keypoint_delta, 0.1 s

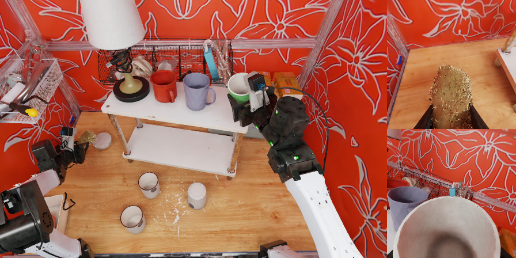R 136 412 484, -36 -1 93, 90 -24 35, 74. L -470 745 549, 14 41 90, 99 4 -16, 39. Camera 882, -1 76 64, 100 1 0

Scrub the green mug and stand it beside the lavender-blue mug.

R504513524495514489473536496 L502523526518463504540465511
